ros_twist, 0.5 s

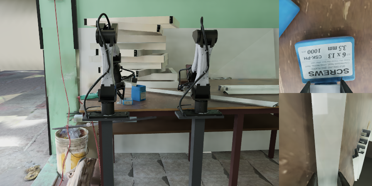R 303 -331 27, 66 -47 -58, 48 -34 81, 26. L 248 162 42, -2 -27 -96, -100 9 -1, 37. Camera -1070 144 347, 98 -6 -21, -6 -100 0

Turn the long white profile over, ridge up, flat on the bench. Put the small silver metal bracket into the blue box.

right_twist: {linear: {x: -0.015, y: 0.009, z: 0.062}, angular: {x: 0.15, y: 0.20, z: 0.00}}
right_gripper: {position: 0.011}
left_twist: {linear: {x: 0.003, y: -0.002, z: 0.044}, angular: {x: 0.01, y: -0.02, z: 0.01}}
left_gripper: {position: 0.022}
